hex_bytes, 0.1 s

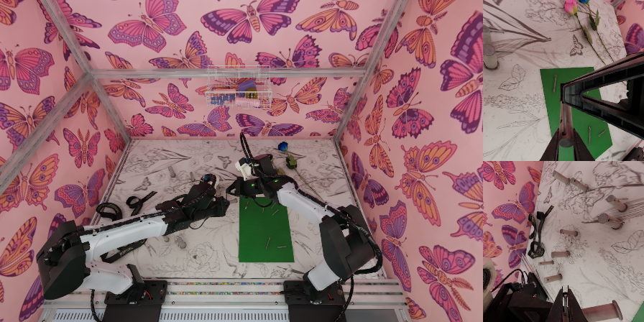R -52 708 432, -81 55 19, 58 77 27, 5. L -61 727 390, 54 65 53, 83 -52 -21, 13. Camera 882, 0 78 63, 100 1 0

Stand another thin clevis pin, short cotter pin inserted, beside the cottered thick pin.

800800800800800800FFF800800800800800800FFF
